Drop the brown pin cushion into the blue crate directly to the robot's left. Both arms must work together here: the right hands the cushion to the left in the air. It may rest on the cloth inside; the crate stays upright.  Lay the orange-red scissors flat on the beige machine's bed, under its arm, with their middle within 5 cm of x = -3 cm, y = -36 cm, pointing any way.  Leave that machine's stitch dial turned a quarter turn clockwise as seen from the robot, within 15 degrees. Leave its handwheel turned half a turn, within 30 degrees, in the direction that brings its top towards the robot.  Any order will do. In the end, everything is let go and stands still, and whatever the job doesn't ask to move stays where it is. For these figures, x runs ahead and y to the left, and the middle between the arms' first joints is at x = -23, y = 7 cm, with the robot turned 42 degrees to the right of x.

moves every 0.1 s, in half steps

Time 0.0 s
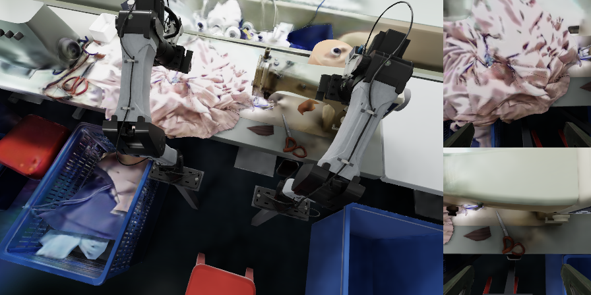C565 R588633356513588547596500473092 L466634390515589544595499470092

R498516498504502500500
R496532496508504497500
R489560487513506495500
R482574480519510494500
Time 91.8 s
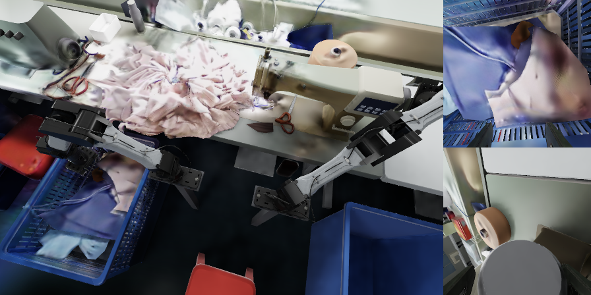C565 R664658373507575565479565427091 L354728337482598503541504591054

R502512502
R502512502
R502512502498504504482
R502512502498502502482
R503508506500500502490
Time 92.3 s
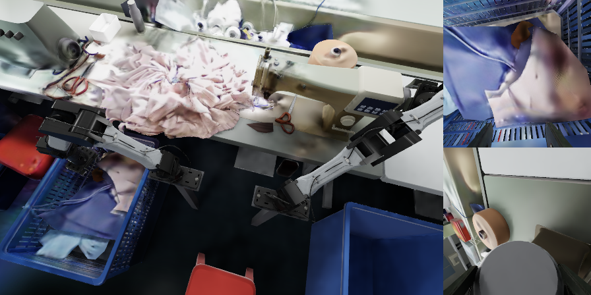C565 R665659373507576564478564426083 L354728337482598503541504591054

R503506506500500502491
R503506506500500502491
R503506506512500499490
R503504508524500495490
R501504506541500491490
R501504508551500488490
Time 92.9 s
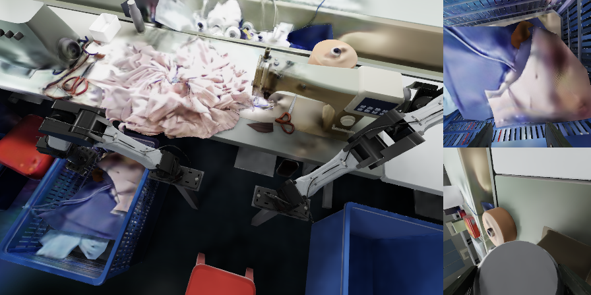C565 R665659373511565575481576437083 L354728337482598503541504591054

R499502508561500487490
R499500510565498487490
R499500510565498487490
R501498510563500487490
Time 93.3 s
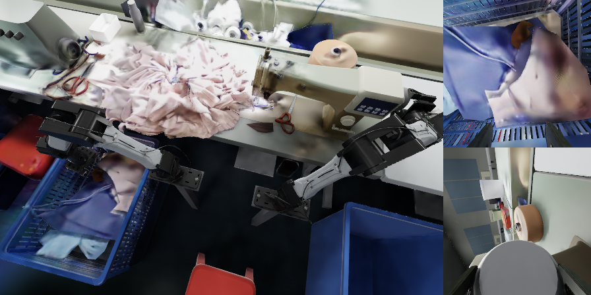C565 R664659373514527595492596474083 L354728337482598503541504591054

R501496510557504490490
R503496510555504490490
R505494511547504493490
R505494511542504495490
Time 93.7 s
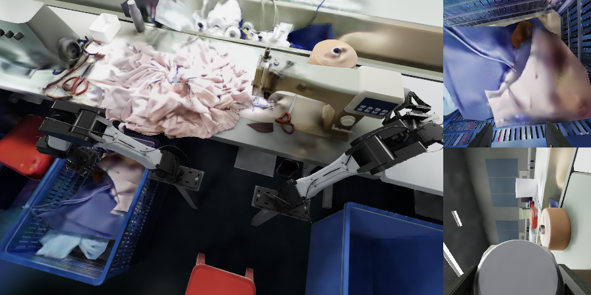C565 R664658373515493599501600507083 L354728337482598503541504591054

R507492511532504497490
R507492511524506499490
R507492511514504500490
R507492511508504503490
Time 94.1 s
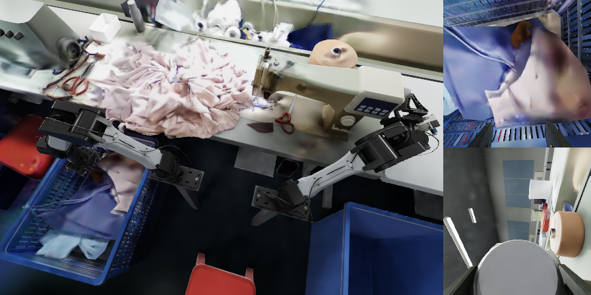C565 R664658373516481597505598519083 L354728337482598503541504591054

R507492511
R507492511
R507492511
R507492511
R507492511
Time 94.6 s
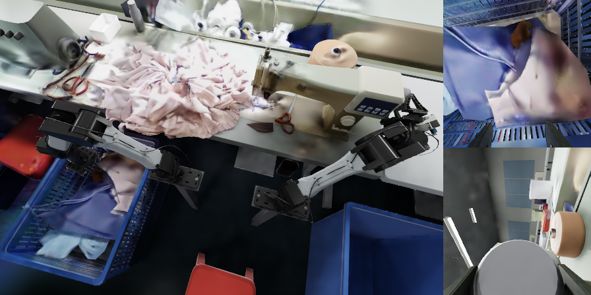C565 R664658373516480597505598519083 L354728337482598503541504591054

R507492511
R507490511
R507490509
R507492509
R507492511
R507492511
R507490509502502502514
R507492509502502502509
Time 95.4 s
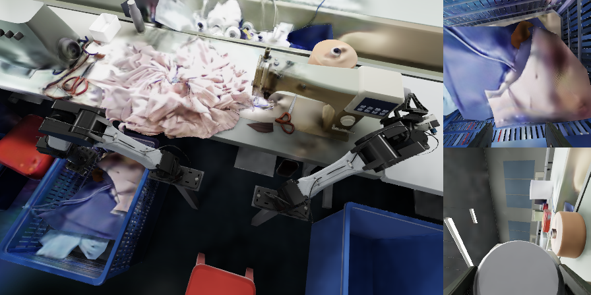C565 R664657375516480597504598520088 L354728337482598503541504591054

R507492509502502502507
R507502491
R505504489
R505504489
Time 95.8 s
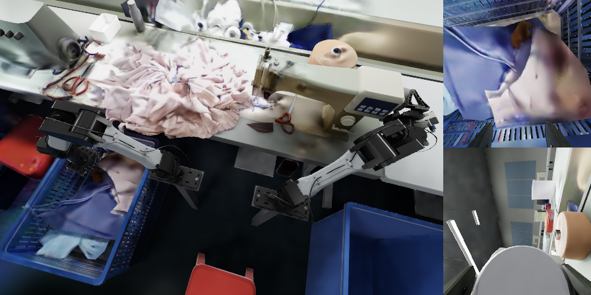C565 R665657376517479596502598521091 L354728337482598503541504591054

R511504487
R518504482
R531504474
R541506467
R553510450494502499500
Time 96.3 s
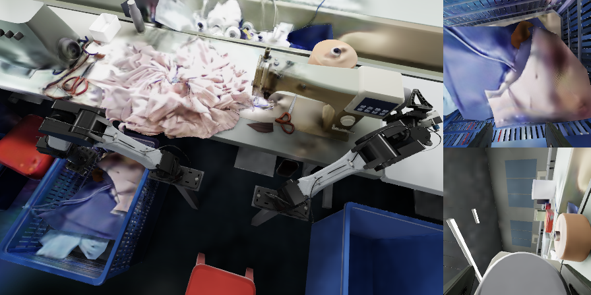C565 R668656375516479596503598521092 L354728337482598503541504591054

R558514437490502501500
R551516430486502502500
R539524431482498504500
R524524445484496502500
